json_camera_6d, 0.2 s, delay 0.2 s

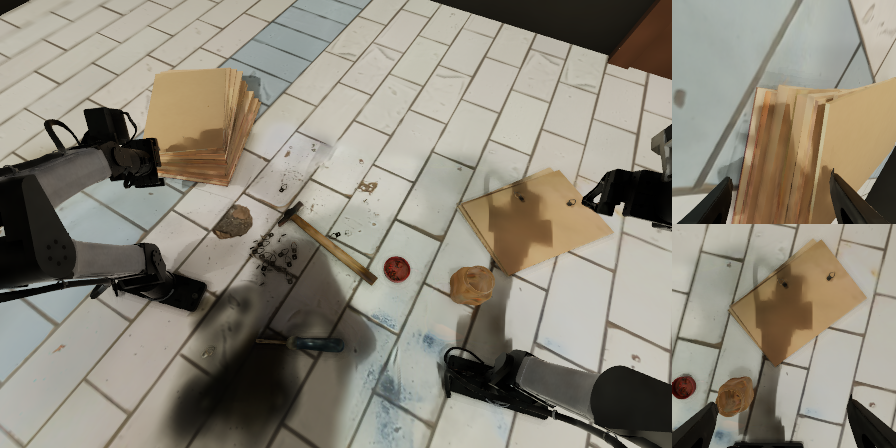R 450 -27 491, 11 2 99, 96 25 -11, 92. L -457 -154 803, -9 -16 98, -10 -98 -17, 68. Camera 721, 2 -47 -88
{"right": {"position": [0.450, -0.027, 0.491], "rotation": [0.251, -0.968, -0.010, 0.962, 0.250, -0.111], "gripper": 0.092}, "left": {"position": [-0.457, -0.154, 0.803], "rotation": [-0.991, 0.111, -0.076, -0.097, -0.981, -0.169], "gripper": 0.068}}

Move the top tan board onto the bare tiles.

{"right": {"position": [0.450, -0.027, 0.491], "rotation": [0.251, -0.968, -0.010, 0.962, 0.250, -0.111], "gripper": 0.092}, "left": {"position": [-0.459, -0.178, 0.821], "rotation": [-0.982, 0.162, -0.098, -0.119, -0.930, -0.348], "gripper": 0.050}}
